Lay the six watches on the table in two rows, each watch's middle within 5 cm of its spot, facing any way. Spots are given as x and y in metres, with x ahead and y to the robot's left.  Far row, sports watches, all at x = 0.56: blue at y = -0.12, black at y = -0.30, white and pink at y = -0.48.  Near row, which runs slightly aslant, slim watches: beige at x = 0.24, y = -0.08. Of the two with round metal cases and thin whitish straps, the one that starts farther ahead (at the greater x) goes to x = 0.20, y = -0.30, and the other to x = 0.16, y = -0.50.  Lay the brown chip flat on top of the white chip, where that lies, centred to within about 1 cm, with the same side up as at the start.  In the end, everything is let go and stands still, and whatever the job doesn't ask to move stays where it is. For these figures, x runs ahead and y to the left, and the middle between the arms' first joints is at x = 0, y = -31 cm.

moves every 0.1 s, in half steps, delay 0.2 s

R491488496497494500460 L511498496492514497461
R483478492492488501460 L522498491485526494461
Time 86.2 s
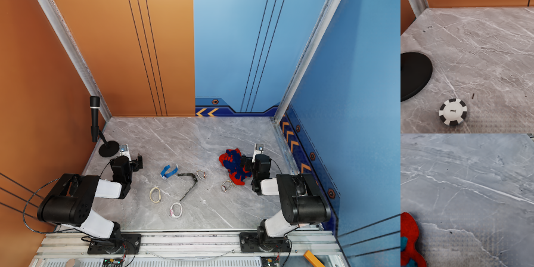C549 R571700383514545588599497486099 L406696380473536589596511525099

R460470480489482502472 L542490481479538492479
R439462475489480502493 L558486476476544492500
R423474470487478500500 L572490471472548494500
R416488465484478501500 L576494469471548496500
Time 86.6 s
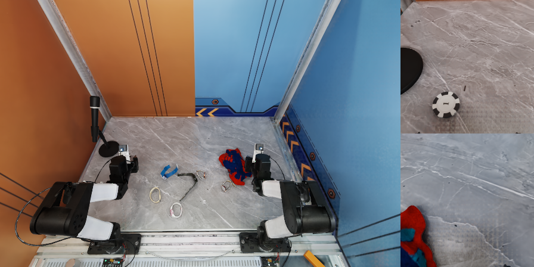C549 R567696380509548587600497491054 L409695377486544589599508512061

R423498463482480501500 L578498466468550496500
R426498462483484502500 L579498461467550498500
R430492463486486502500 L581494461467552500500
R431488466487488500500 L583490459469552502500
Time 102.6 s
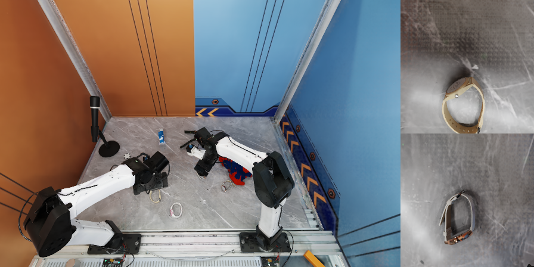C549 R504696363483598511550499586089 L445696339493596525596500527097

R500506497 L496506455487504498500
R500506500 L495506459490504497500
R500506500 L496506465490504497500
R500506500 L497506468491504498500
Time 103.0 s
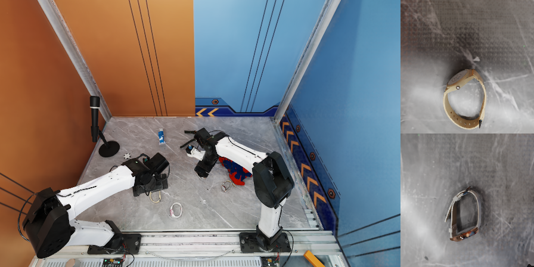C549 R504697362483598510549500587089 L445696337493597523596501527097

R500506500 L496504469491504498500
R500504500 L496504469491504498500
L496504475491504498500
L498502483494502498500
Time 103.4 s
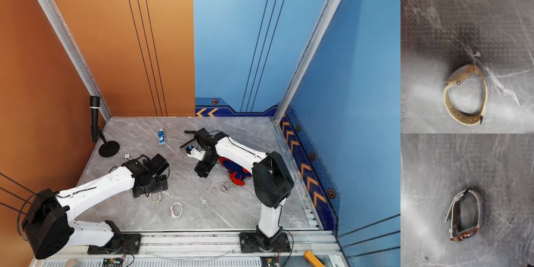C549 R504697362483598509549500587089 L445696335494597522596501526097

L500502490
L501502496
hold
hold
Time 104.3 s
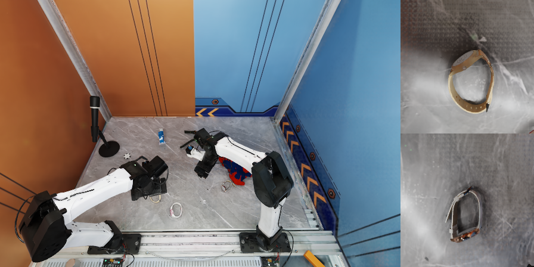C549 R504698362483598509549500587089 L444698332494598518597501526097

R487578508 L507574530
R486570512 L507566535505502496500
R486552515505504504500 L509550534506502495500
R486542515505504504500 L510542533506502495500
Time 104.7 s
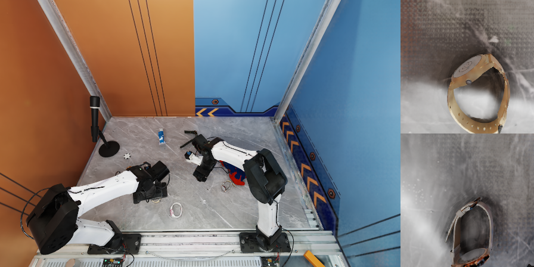C549 R503710361485599507548502587089 L443709333492598516597504524097

R489530512505504504500 L510532527506502495500
R494524508 L506524522505500496500
R498516506 L504514518
R500510503 L502508514
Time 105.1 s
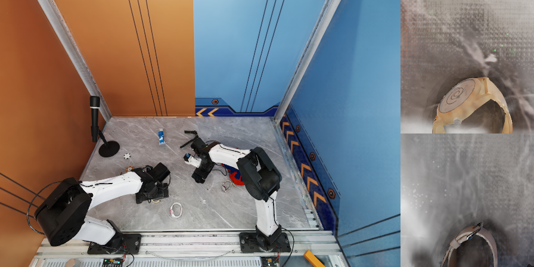C549 R501715363483598508549501587089 L444714335494598518597502524097

R502508501 L499508512
R503508500 L498508509
R504508498 L497508508
R504508498 L497508508
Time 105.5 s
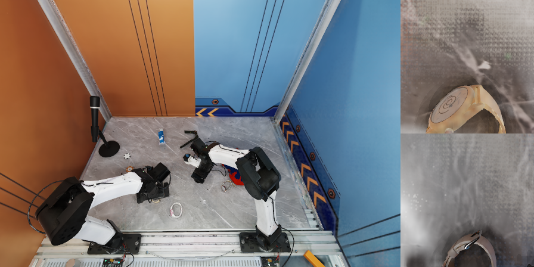C549 R500715363483598509549501587089 L445714336495598519597501524097

R504506498500502500491 L496506505500500500490
R503504500500502500491 L498504503500500500490
R502500501500502500494 L500500503500500500495
hold
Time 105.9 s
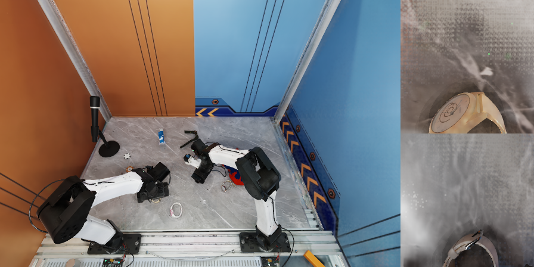C549 R501716363483598509550501587081 L444715337494598519597501524088

hold
hold
R500498503501500498460 L502498501500500500460
R500498503501500498460 L502498501500500500460
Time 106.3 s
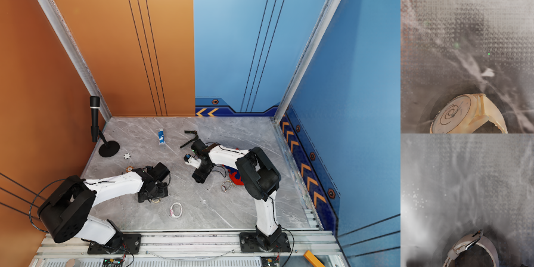C549 R501716363483598509550501587080 L444716337494598519597501524088

R500500503501500498461 L502498501500500500462
R500498503500500500481 L502498501500500500482
R500498503500500500482 L502498501500500500483
R499498502500500500482 L502498501500500500484
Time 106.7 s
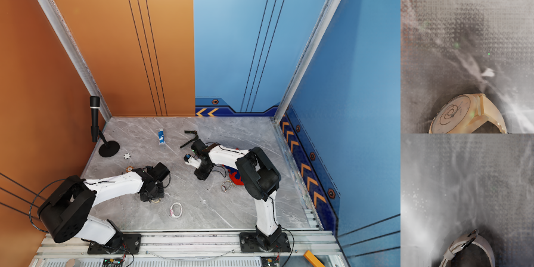C549 R501716363483598509550501586043 L444716337494598519597501524049

L503498502501500498484
R499490502 L503488502
R500480503 L503478502
R500458500 L503458502
R500440500 L500440500
R501438498 L498438499
R501438498 L496448495
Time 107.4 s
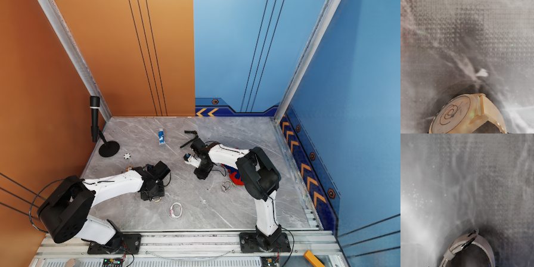C549 R500714363484598508550501586043 L445712338495598519597500524049

R504450498 L493470490
R504458498 L490486487
R503466500 L492490491
R500468500505500504490 L496490495
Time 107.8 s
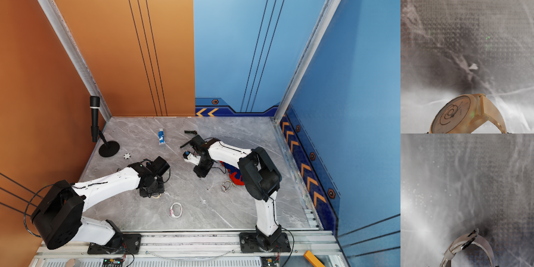C549 R500710363485599507550502586043 L445706338495598519597500524049

R499468502506500505490 L498490499
R498468503506500505490 L500490500
R499472504506500505490 L500492500
R499484502 L500494500
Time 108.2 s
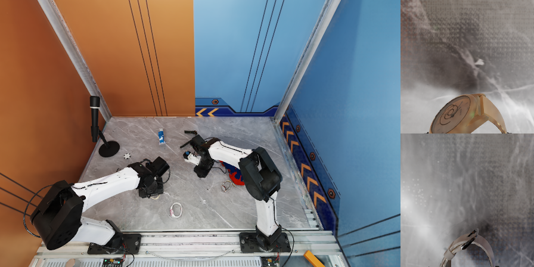C549 R501708363484598508550501586043 L445706337495598519597501524049

hold
R500504500
R502504501
R500504500
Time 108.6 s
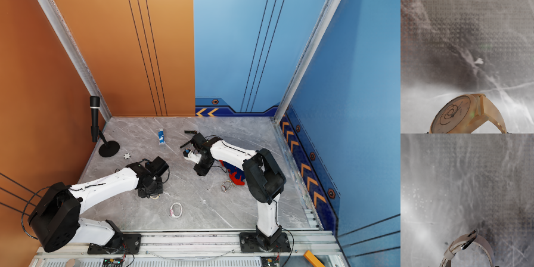C549 R500706363483598510550500587043 L445705337495598519597500524049

R500504500
R500504500
R500504500
R500504500
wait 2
R494506485 L487502508
R489506472 L475506514
R478508446 L454516525
R469510424 L440526527
R464504418 L442540524
R461500421505504504490 L451550519499508502490
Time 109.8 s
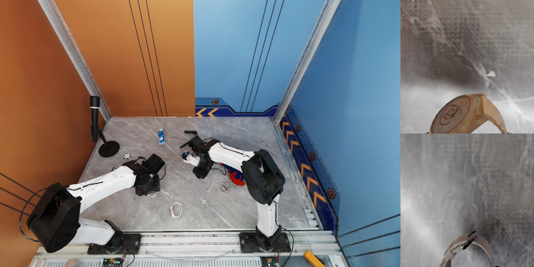C549 R498708356485599507549501587043 L438706341495598519596500527049

R464504428504506505490 L472554514499510502490
R466510432505506504490 L483558510499510502490
R470520440504508505490 L494552505497508500490
R473526450504508505490 L498544503
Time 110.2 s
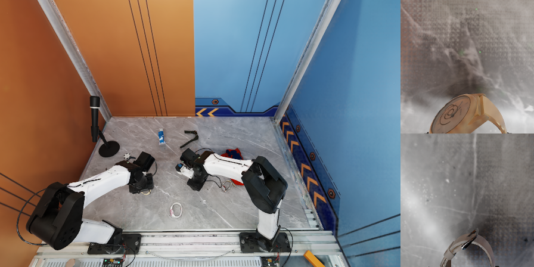C549 R492709342485599507547501588043 L432711344494598519597501526049

R480532467504508505490 L499530502500502500524
R484534481505506506490 L500520497500502500524
R489534492506506505490 L498514493497500500518
R492534497505504504490 L496510489
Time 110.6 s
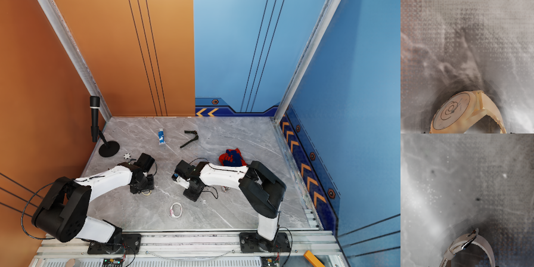C549 R489714335484598507548501587043 L432714346495598520597500524071

R494520501503502502522 L496500489
R497512500502502501522 L494490491
R501508498501502498518 L487466498
R502504497 L481442508500502500500
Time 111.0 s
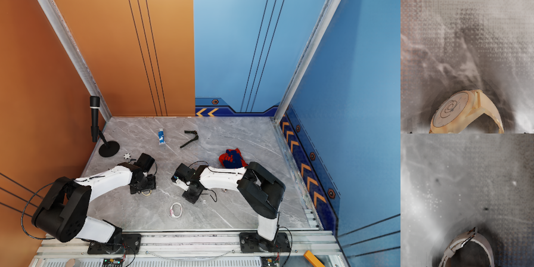C549 R488716335482598509549501587063 L432714345494598519597501524071

R502492497 L464438521507504500494
R501482496 L452446524509508504494
R497452488500506500500 L441468526510510507500
R489426482500512503500 L439482532510512507500
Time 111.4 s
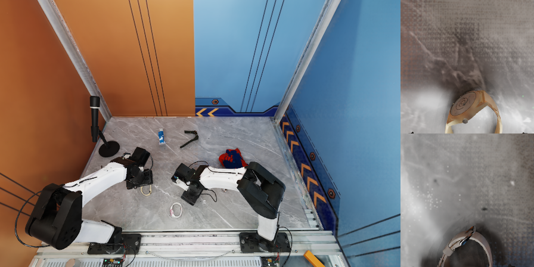C549 R488715335483598509550500587064 L427704349495597525597498525066

R489432484502510504500 L459492525508512506500
R484434471504524505535 L462494534512512504500
R482442457505536504535 L461494546518514503500
R485458459503534502520 L466494542517512500500
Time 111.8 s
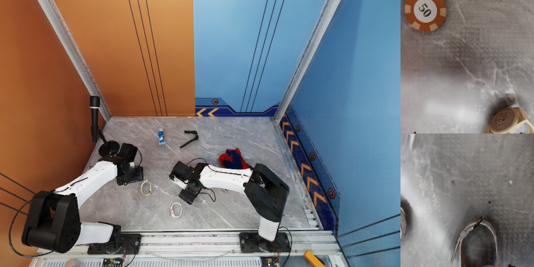C549 R486706333481598511554501584079 L418702352493596527597501522066

R478460456506542505500 L459496549519512502500
R475466456510552507500 L459500552519514502500
R483474470508544506500 L468504543516510502500
R478478466510542507500 L473508540514510501500
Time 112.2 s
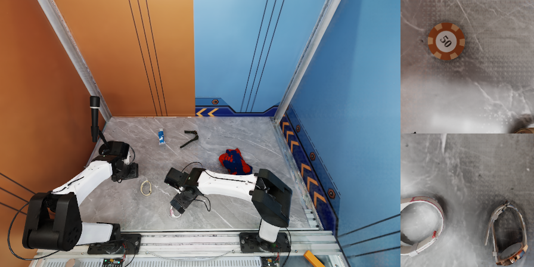C549 R482701325483597516567500574098 L411700358493593535598500520066

R480482473510542507500 L482510534514512501500
R479482474510542507500 L482510531513512500500
R483488480508532506500 L485512524510508500500
R488496486508532503500 L492518517508508499500
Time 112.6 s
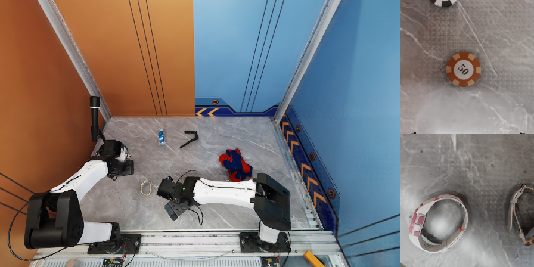C549 R478699318483596522578500562098 L405699363492591542599501517066

R493502490507532500500 L499518512508508499500
R491506488508532499500 L498520509508506499500
R492508487508528499500 L498518509507506500500
R496506492508526499500 L497512510508506499500
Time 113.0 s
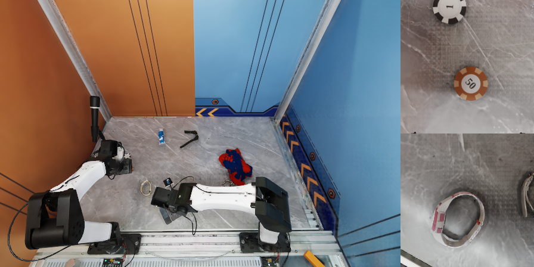C549 R475697314483595526586501551098 L404700364493589545599500515066

R500506500508520499500 L498510509508504499500
R497504500508528499500 L500512507506504499500
R497504498511536498500 L504512505
R496506495511536498500 L505510504
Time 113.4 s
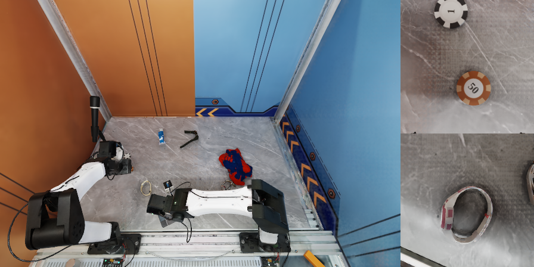C549 R474697313485595529591501542098 L403700365493588547599501513066

R501508498510526497500 L505510504
R508506506510518497500 L503512502
R510506510508510496500 L503510502
R506504509507506498500 L503506502
